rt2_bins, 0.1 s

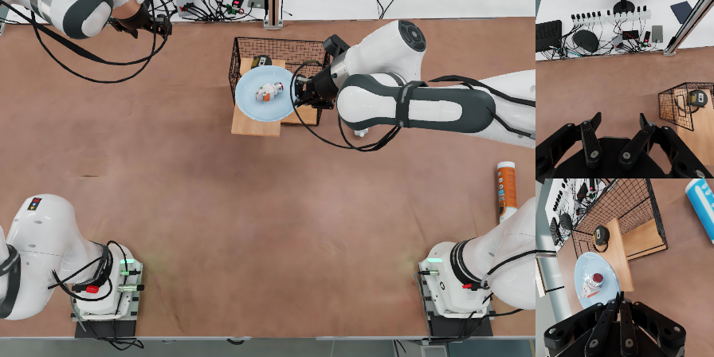R 407 -55 291, 17 50 -85, -29 -80 -53, 4. L 591 350 347, 35 0 -94, -8 -100 -3, 80. Camera -89 22 1038, 35 1 -94, -1 -100 -1

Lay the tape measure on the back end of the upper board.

0 128 128 128 128 128 128 255 128 128 128 128 128 128 26
